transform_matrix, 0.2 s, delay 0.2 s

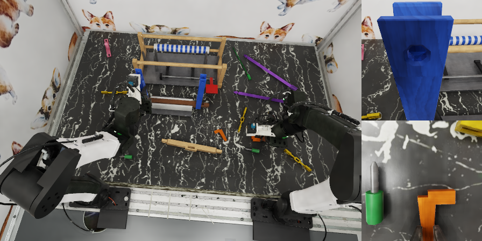R 256 -265 14, 0 27 -96, 100 0 0, 11. L 370 203 135, 96 -3 -27, -3 -100 1, 20. Camera -33 35 801, 40 3 -92, 8 -100 1
right matrix: 0.000 1.000 0.000 0.256 0.964 0.000 0.265 -0.265 0.265 0.000 -0.964 0.014; gripper: 0.011
left matrix: 0.272 -0.027 0.962 0.370 -0.001 -1.000 -0.028 0.203 0.962 0.007 -0.272 0.135; gripper: 0.020

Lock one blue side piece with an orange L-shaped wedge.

right matrix: -0.005 1.000 0.022 0.261 0.965 0.000 0.264 -0.265 0.263 0.022 -0.964 0.041; gripper: 0.000
left matrix: 0.286 -0.019 0.958 0.365 0.001 -1.000 -0.020 0.206 0.958 0.007 -0.286 0.128; gripper: 0.050
